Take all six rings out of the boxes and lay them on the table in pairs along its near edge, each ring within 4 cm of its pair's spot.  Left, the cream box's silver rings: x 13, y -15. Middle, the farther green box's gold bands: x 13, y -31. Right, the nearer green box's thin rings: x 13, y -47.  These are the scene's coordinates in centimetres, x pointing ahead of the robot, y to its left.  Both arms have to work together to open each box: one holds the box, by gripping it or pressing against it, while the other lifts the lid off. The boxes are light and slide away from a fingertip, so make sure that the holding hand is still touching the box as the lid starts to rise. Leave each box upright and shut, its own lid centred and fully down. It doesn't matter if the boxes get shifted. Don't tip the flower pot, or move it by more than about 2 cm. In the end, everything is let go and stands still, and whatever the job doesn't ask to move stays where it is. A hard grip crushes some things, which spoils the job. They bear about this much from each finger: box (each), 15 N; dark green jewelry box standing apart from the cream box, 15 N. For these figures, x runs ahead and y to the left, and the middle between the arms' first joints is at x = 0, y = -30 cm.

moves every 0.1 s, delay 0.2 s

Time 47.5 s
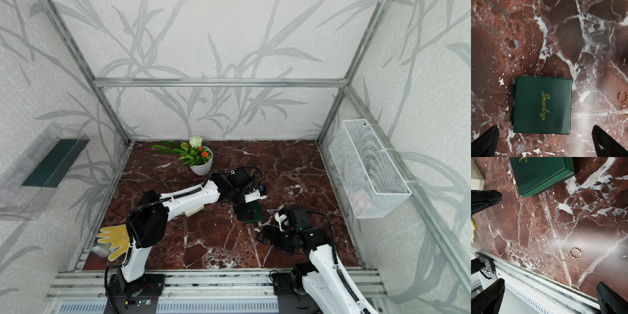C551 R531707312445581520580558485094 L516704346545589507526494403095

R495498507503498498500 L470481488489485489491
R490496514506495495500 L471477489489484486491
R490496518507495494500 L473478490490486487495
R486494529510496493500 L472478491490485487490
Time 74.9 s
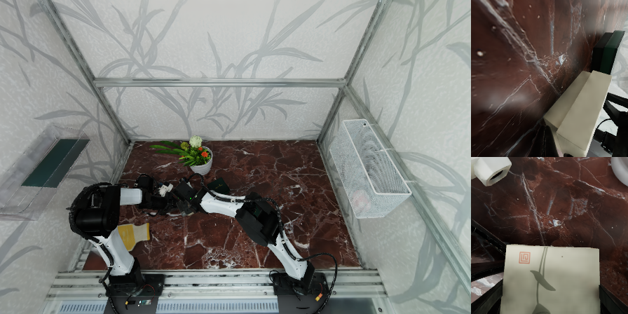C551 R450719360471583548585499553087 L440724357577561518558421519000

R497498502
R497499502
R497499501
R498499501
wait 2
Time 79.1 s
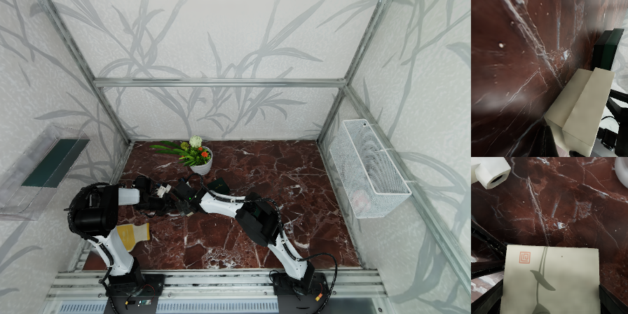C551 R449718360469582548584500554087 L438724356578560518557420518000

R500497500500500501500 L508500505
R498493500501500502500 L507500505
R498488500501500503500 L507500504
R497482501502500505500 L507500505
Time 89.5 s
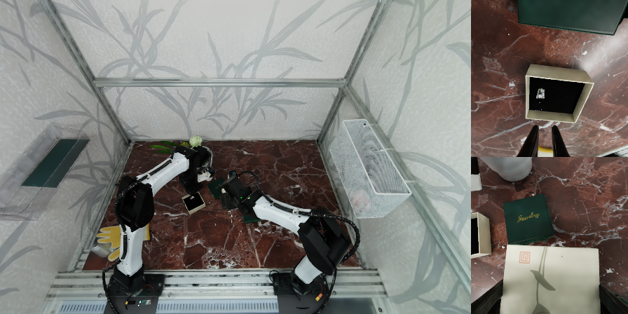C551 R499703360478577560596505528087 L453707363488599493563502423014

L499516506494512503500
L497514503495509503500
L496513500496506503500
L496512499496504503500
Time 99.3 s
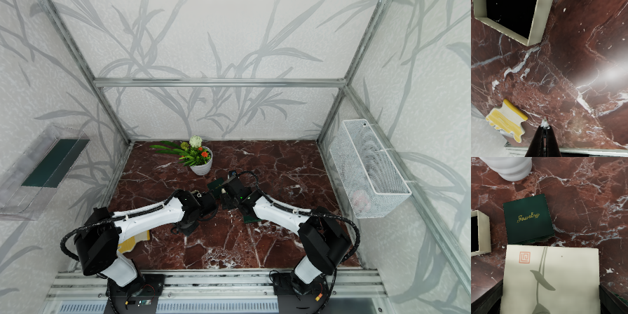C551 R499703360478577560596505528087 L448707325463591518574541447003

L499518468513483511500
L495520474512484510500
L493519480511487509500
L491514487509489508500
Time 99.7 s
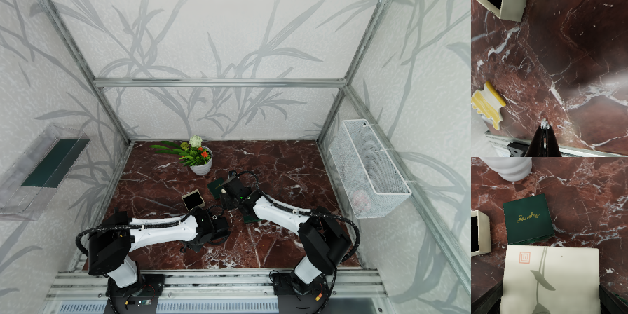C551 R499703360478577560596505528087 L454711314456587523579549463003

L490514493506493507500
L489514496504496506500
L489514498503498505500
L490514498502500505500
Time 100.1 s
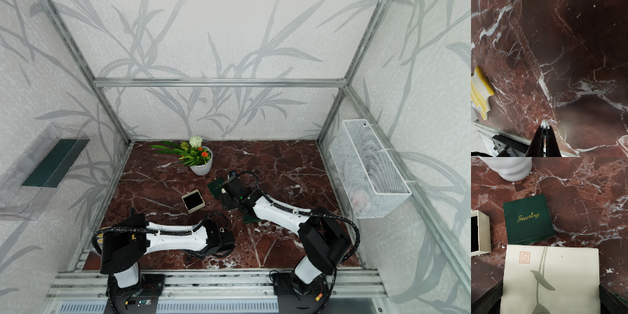C551 R499703360478577560596505528087 L455716310451584524580554474003

L491513499502500505500
L491510499501501505500
L490510499501501505500
L489510499501501505500
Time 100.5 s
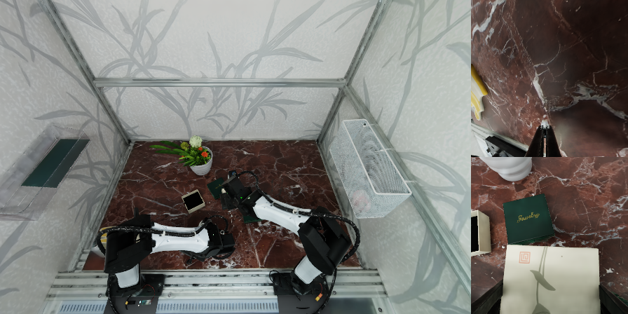C551 R499703360478577560596505528087 L455719309451584524581554476003

L489511499501501506500
L489508499501501506500
L490506500500501506500
L489503500501501505500
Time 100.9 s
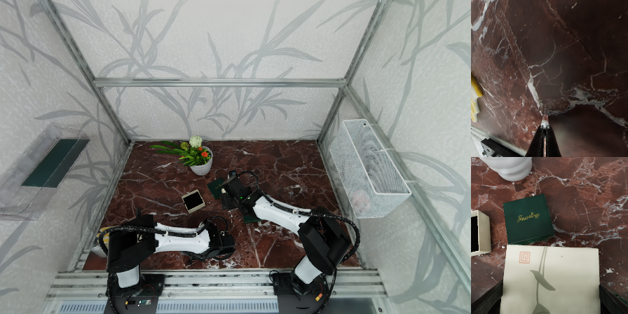C551 R499703360478577560596505528087 L455722309451584524581554476003

L489503500500501506500
L488502499500501506514
L488502499500501506514
L489501500500501505510
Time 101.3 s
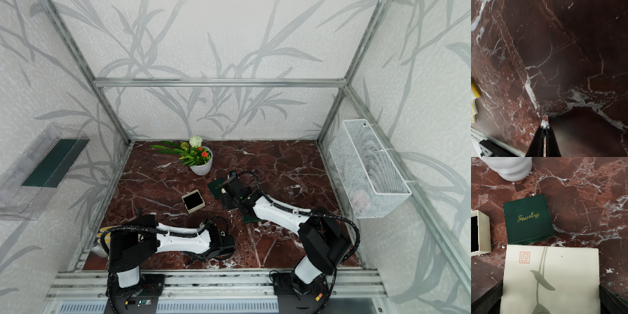C551 R499703360478577560596505528087 L455722309451584524581554477006

L492500500501501504500
L495499501501501503500
L496499501
L497499500
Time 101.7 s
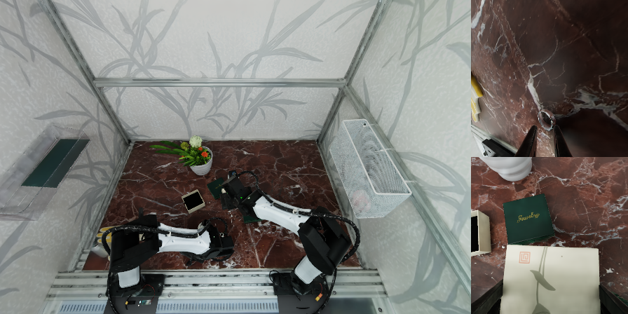C551 R499703360478577560596505528087 L453723309448582524579556476017

L498499499
hold
hold
hold
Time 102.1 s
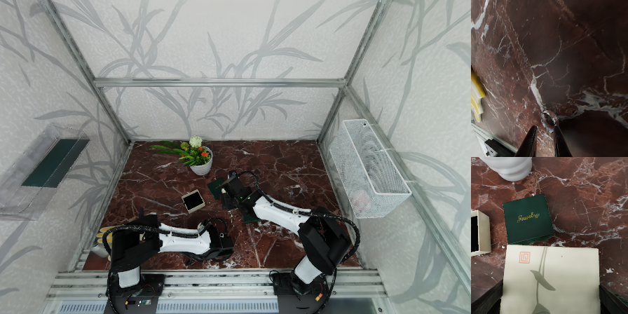C551 R499703360478577560596505528087 L453723309447581525578558476017

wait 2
L504494498
L508489496
L514480494
L520474492
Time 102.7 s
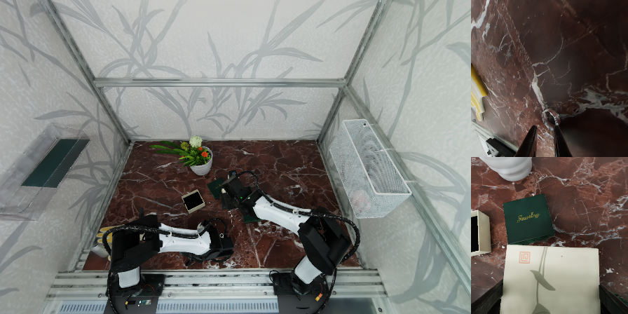C551 R499703360478577560596505528087 L452722309446581525577559476017

L513470495
L504469497
L488473508500493496500
L481475518503488490500
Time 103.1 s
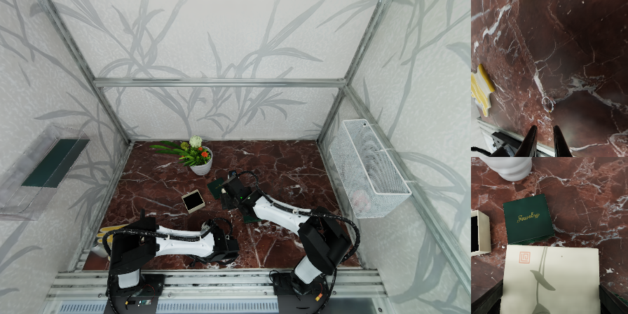C551 R499703360478577560596505528087 L457716307447580527577559475017

L478481530505484485500
L478488536507483484500
L486496541509484484500
L494500545510485483500
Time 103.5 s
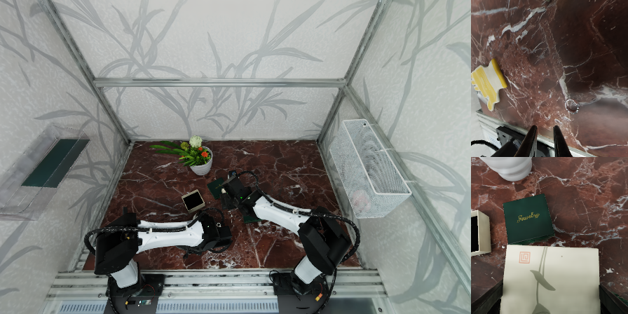C551 R499703360478577560596505528087 L450709313449583522583554488017

L501501549511486482500
L504501552512487481500
L508500554513487480500
L511499556514487480500
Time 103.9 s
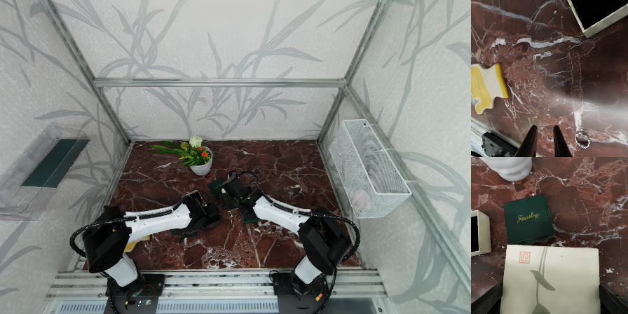C551 R499703360478577560596505528087 L444710325454587518589545509017

L515497558515486479500
L518498557514486479500
L518499544511491483500
L518500539510492484500
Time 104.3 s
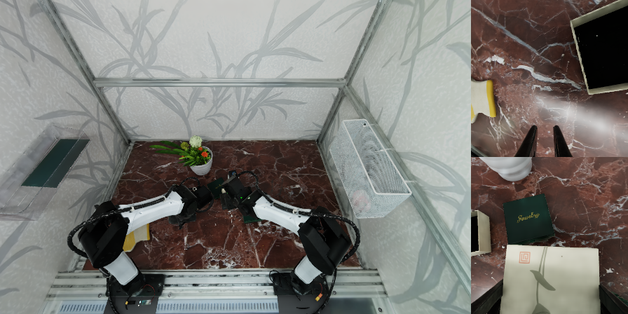C551 R499703360478577560596505528087 L442710339462590521590531529017

L518499536509492485500
L517498539510491484500
L516497536509491485500
L515496531509492486500
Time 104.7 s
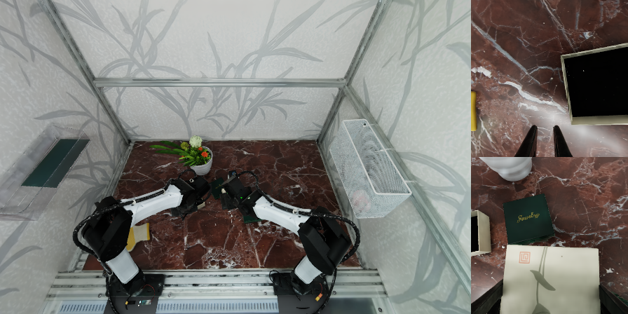C551 R499703360478577560596505528087 L443712347468592523590521539017

L515495529508493487500
L514495527508494488500
L513495526508494488500
L513495525508494489500
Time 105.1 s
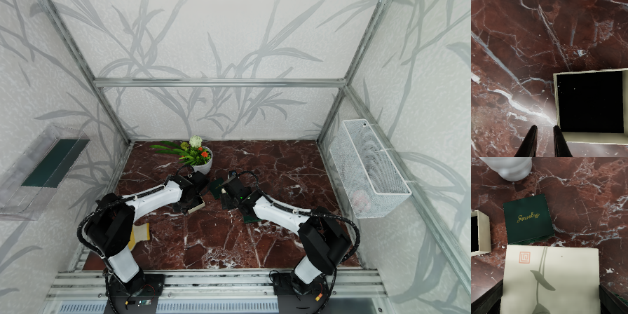C551 R499703360478577560596505528087 L444712352472593523587514547017

L513495526508494489500
L513495525508494489500
L512494522507496490500
L511493519507498491500
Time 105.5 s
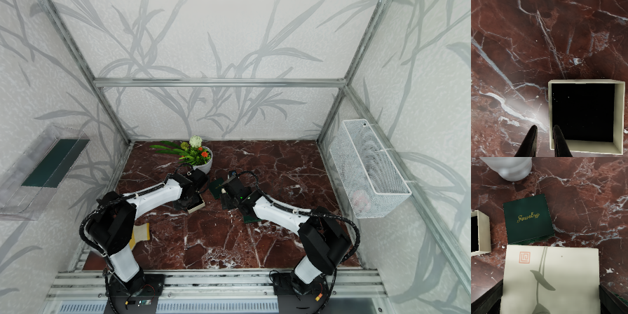C551 R499703360478577560596505528087 L445713355475594524585510552017

L511493518506499492500
L511493517506499492500
L511493517506499493500
L509493515505499494500
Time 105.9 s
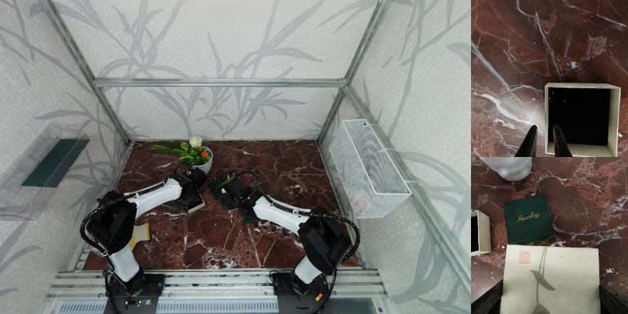C551 R499703360478577560596505528087 L445713356476594525584507553017

L507495510504500496500
L503498505
hold
hold
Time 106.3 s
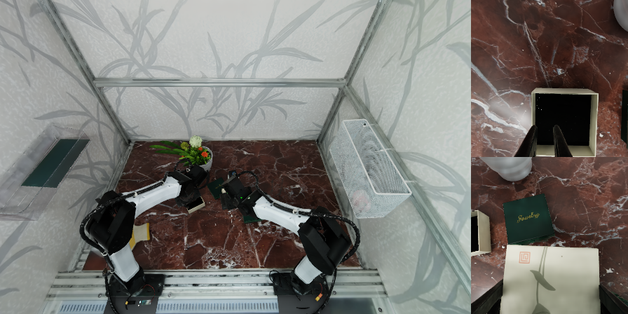C551 R499703360478577560596505528087 L447711360481594530584500554017

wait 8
L497508502499494500500
L496515506499489500500
L496514506499489500500
L497516508500489500500
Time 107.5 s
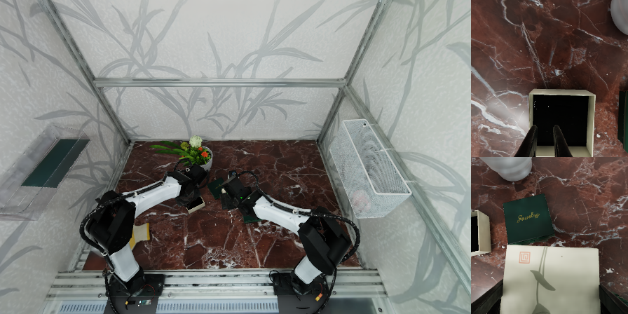C551 R499703360478577560596505528087 L447712361481594530583499556017

L499511510502490500500
L500510512503491500500
L500508511503493500500
L499507510503495500500
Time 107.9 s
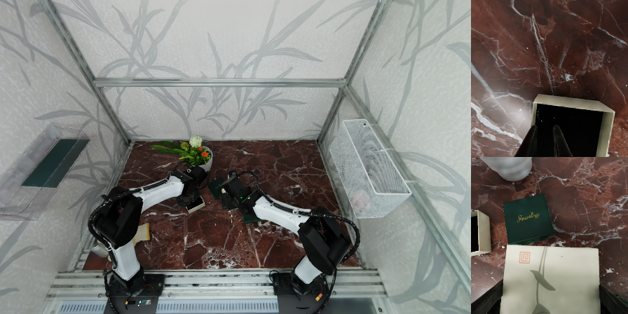C551 R499703360478577560596505528087 L446717361478594525578501563017

L498505510503497500500
L498507509502498501500
L498508507
L498510505
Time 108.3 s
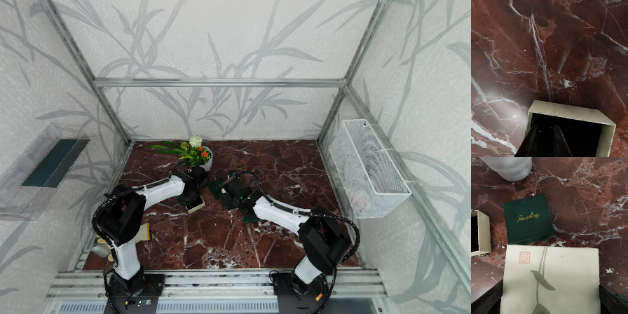C551 R499703360478577560596505528087 L446719363478594526575499566017

L497510505
L497508505
L497508503
L497507501
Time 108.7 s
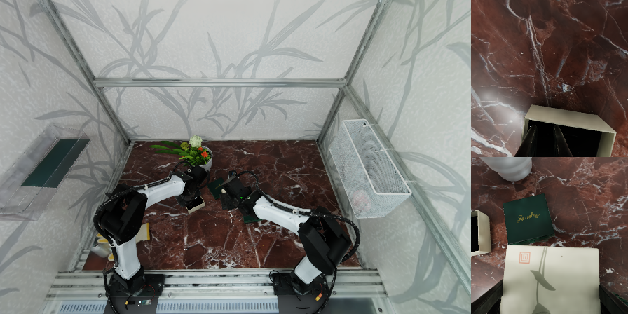C551 R499703360478577560596505528087 L445720365479594526575498567017

L498506500
L497506500
L498506500
L498505500
L498505499
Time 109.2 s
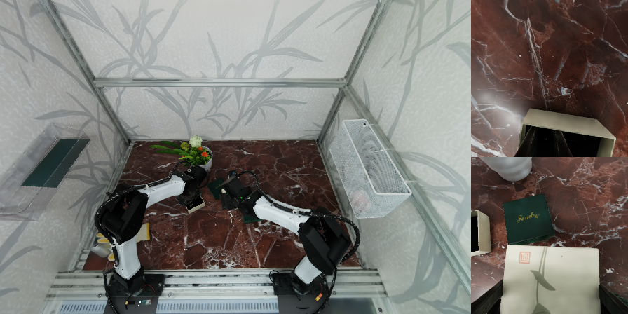C551 R499703360478577560596505528087 L445721365478594527574498567017

L499505499
L499505498
L499505498
L499505498
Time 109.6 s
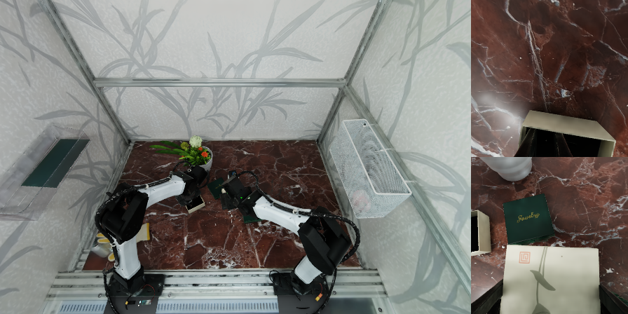C551 R499703360478577560596505528087 L445721366477594527574498567017

L499505498
L499505498
L499505498
L500506497499500500495
L502507497499500500495
L502507497499500500495
L502507496
L502507496
L502507496
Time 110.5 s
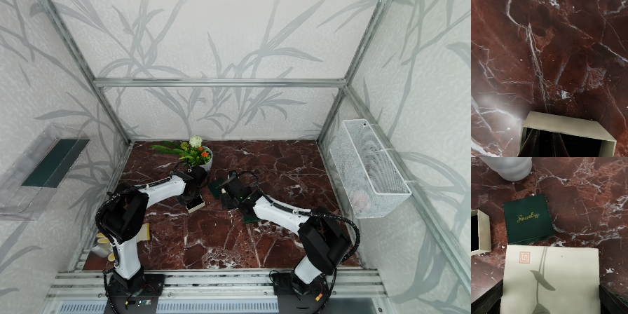C551 R499703360478577560596505528087 L445721366476593528574499567012

L502507496
L502507496
L502507496498500499495
L503507496498500499495
L503507496498500499495
L504507496498500498500
L503507496497500498500
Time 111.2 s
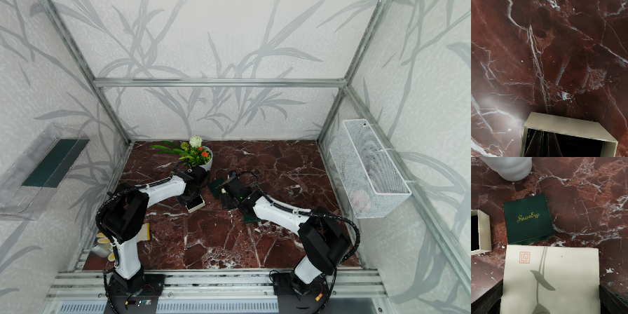C551 R499703360478577560596505528087 L444721366475593528574499567004

L503507496497500498500
L503507495497500498500
L503507496497500498500
L503507495497500498500
L504502495497500498500
L503498495497500498500
L503491495497500498500
L504484496498500498500
L504475497498500498500
L505466498499500497500
L506460499500500496500
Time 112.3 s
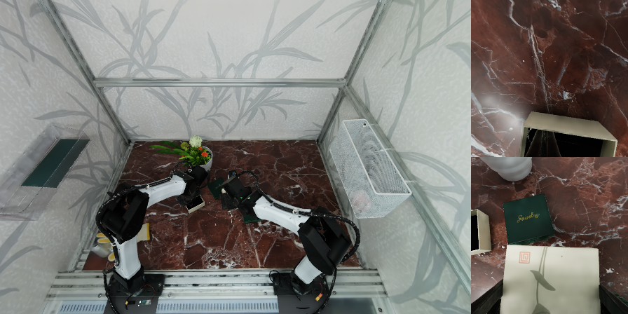C551 R499703360478577560596505528087 L444720366474593527574501567002

L505457498500500496500
L504463497501500496500
L504469497502500495500
L504475496502500495500
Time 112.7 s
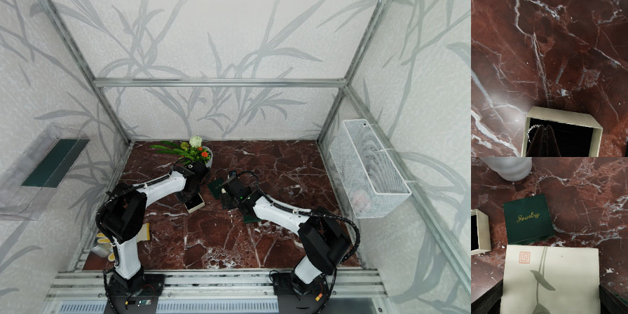C551 R499703360478577560596505528087 L444715366473593525574503567002

L505478497502500495500
L505479499502500495500
L506479499503500495500
L506480501503500495500
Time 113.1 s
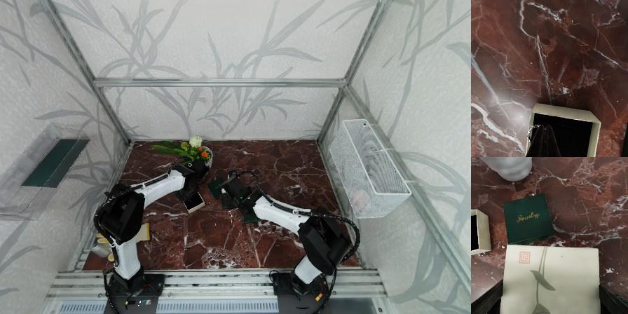C551 R499703360478577560596505528087 L444713365473593524574504567002

L505486501503500496500
L503494501
L501502499
L501504499
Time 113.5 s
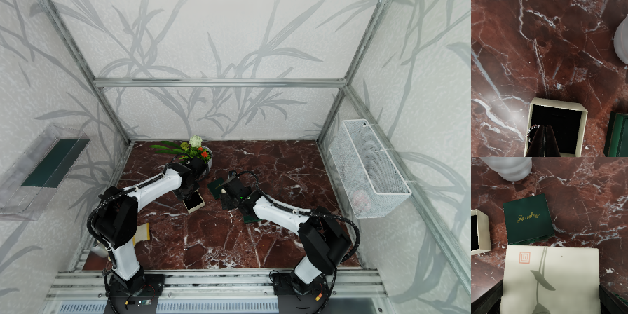C551 R499703360478577560596505528087 L445707366477593527574498567002

L500503499
L500503499
L499503499
L499503499
L499503499
L499503499
L499503499
L499503499
L499502488
L499501477
L499499465
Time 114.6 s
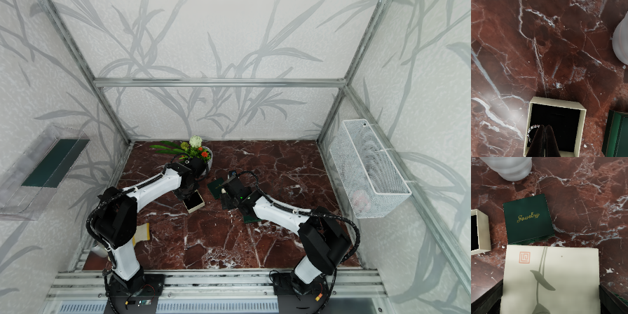C551 R499703360478577560596505528087 L445707365478594527574498567002

L503491461
L503487466504499498500
L502489466504498499500
L500494463503498500500
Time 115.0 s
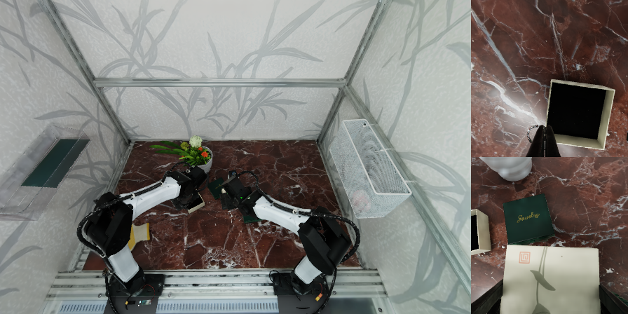C551 R499703360478577560596505528087 L445709354477594524575501566002

L498497458
L497498457502498501500
L497499459503497500500
L496501459503497501500
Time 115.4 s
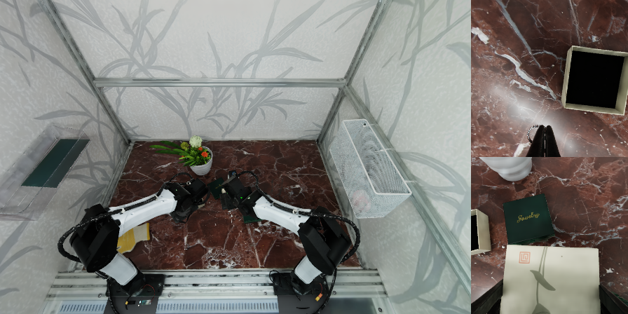C551 R499703360478577560596505528087 L447709340478594525576500565002

L496506459503497501500
L496509460503496501500
L495511461503496501500
L496515468503496501500
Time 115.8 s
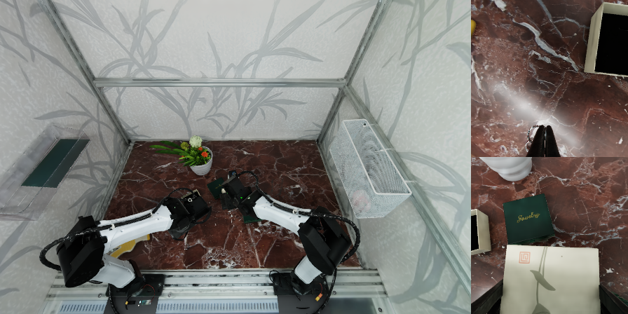C551 R499703360478577560596505528087 L447711326479594525576500565002

L496516476503496500500
L497517484503495499500
L500512491504496498500
L503511497503497498500
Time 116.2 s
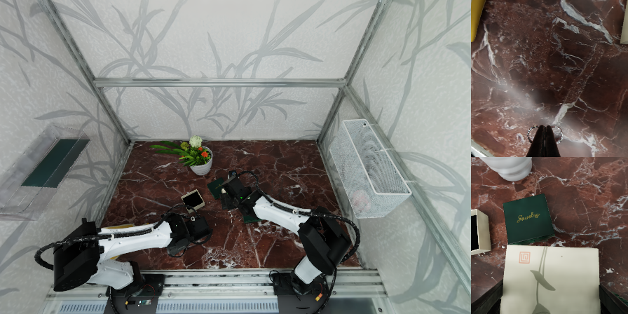C551 R499703360478577560596505528087 L446717314476594525576502565002

L503511500503498498500
L502512501
L501512500
L502510501
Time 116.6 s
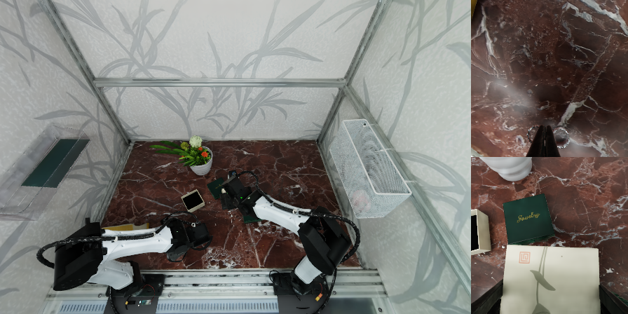C551 R499703360478577560596505528087 L446721312477594526574500567002

L502507502
L501507502
L500508501
L499508501
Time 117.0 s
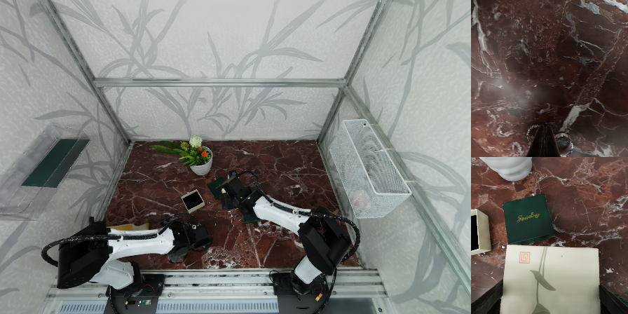C551 R499703360478577560596505528087 L446724312478594526574499568002

L499506501
L500505501
L500505500
L500505500
